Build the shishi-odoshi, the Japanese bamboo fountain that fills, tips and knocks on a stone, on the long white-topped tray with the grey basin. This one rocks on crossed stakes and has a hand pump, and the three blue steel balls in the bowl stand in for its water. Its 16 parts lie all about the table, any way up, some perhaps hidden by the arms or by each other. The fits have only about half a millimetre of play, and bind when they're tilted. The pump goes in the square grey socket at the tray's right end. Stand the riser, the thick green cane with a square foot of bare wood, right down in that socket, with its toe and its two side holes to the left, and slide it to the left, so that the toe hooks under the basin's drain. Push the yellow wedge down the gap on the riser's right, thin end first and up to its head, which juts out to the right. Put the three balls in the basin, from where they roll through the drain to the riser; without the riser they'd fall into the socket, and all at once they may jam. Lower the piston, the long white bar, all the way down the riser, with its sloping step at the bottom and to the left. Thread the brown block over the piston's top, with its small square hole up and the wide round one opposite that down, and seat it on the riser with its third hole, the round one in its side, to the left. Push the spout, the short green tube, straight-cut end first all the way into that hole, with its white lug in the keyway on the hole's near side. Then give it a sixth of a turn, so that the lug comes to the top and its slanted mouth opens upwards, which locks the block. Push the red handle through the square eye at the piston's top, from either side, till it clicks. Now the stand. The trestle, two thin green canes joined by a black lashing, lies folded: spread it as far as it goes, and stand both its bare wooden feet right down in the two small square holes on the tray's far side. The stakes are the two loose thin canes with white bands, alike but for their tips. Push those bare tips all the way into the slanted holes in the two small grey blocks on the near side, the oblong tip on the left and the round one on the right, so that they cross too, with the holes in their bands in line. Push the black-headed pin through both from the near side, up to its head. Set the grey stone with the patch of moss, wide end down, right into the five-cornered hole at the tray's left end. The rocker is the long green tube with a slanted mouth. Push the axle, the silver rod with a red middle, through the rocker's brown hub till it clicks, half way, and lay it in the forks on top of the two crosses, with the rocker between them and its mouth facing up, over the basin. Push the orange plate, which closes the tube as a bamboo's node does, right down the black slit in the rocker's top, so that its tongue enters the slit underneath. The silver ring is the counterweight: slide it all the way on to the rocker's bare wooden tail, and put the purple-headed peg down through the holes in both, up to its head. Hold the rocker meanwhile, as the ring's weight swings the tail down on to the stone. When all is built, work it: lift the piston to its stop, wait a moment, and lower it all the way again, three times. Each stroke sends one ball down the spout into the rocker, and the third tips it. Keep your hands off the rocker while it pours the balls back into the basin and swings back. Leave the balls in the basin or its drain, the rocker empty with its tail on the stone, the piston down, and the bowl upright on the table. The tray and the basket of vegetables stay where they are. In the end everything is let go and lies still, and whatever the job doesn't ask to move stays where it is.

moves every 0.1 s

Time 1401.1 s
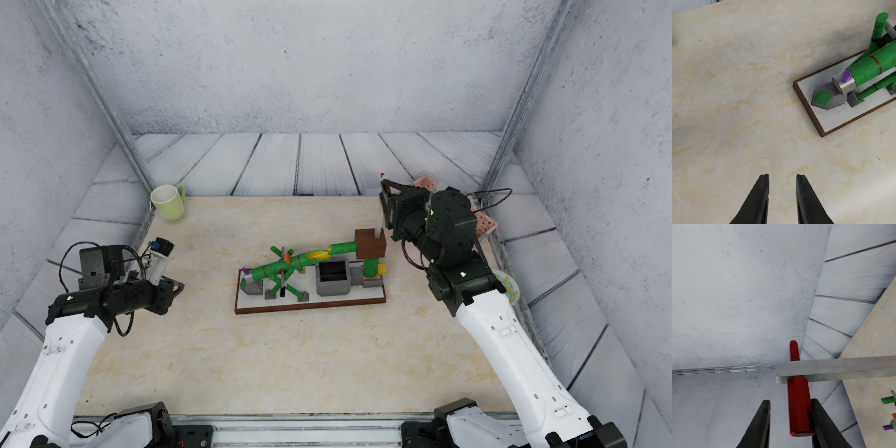C550 R522620373458506591502600495027 L409675353525576560593498464021

R501482495505500501500
R501483495505500500500
R501485496504500500500
R501485496505500500500
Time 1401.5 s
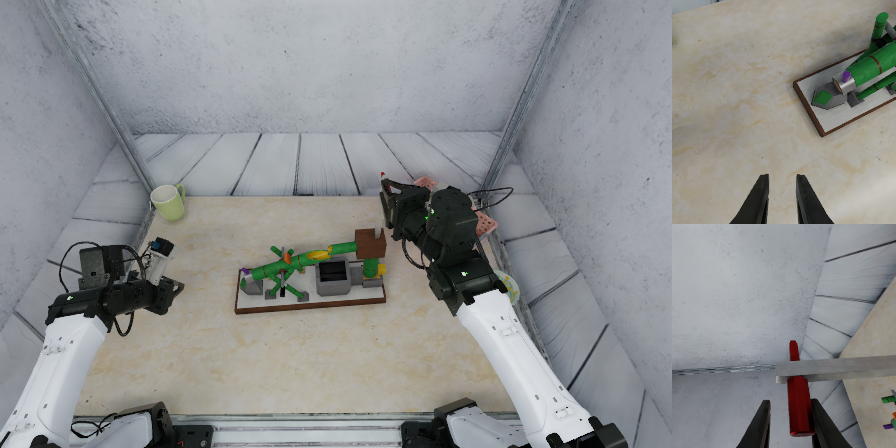C550 R522619373458506590503600494027 L409675353525576560593498464021

R501486496505500501500
R501486497505500501500
R501486497505500501500
R501487497505500501500
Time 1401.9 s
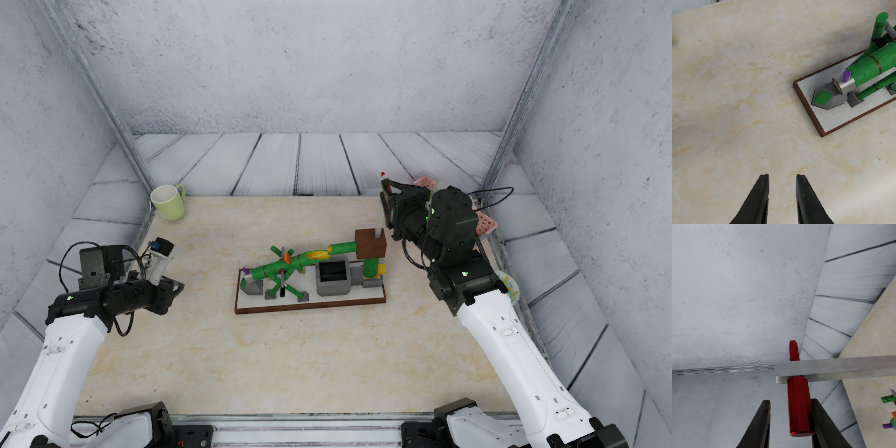C550 R522619373458507590503600494027 L409675353525576560593498464021

R500487497505500501500
R501487497505500501500
R501488498505500501500
R501488498504500501500
R500488498504500501500
R500488498504500501500
R501488498504500501500
R501488498504500501500
R501489498504500501500
R500489498504500501500
